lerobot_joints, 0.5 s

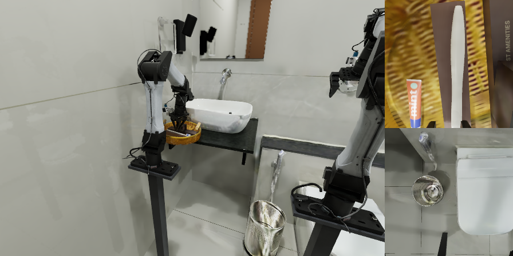R joints -12 78 98 -83 -7 -11, 282 -350 307, 47 2 -88, 2 -100 -2, 95. L joints 2 97 65 -57 -9 -74, 292 349 66, 1 17 -99, 97 -24 -3, 21. Camera -502 -73 429, 86 36 -38, 39 -92 0
{"right_j1.pos": -12.3, "right_j2.pos": 77.6, "right_j3.pos": 97.7, "right_j4.pos": -82.8, "right_j5.pos": -6.8, "right_j6.pos": -11.5, "right_grip.pos": 100, "left_j1.pos": 2.3, "left_j2.pos": 96.5, "left_j3.pos": 64.7, "left_j4.pos": -57.5, "left_j5.pos": -9.4, "left_j6.pos": -73.7, "left_grip.pos": 22}

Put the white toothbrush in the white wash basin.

{"right_j1.pos": -12.3, "right_j2.pos": 77.6, "right_j3.pos": 97.7, "right_j4.pos": -82.8, "right_j5.pos": -6.8, "right_j6.pos": -11.5, "right_grip.pos": 100, "left_j1.pos": 2.8, "left_j2.pos": 98.2, "left_j3.pos": 61.6, "left_j4.pos": -50.8, "left_j5.pos": -9.5, "left_j6.pos": -73.4, "left_grip.pos": 22}
